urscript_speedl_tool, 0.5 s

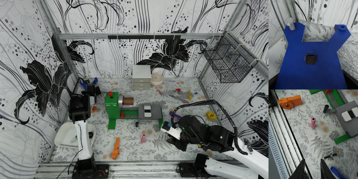R 182 670 236, -51 83 25, 43 -1 90, 30. L -378 871 721, -36 50 79, 91 1 41, 94. Camera 884, 0 77 64, 100 0 0

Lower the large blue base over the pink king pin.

speedl(in_tool([0.000, 0.000, 0.000, 0.00, 0.00, 0.00]), a=5) # right
rq_move(176) # right
speedl(in_tool([0.000, -0.001, -0.001, 0.00, 0.00, 0.00]), a=5) # left
rq_move(2) # left
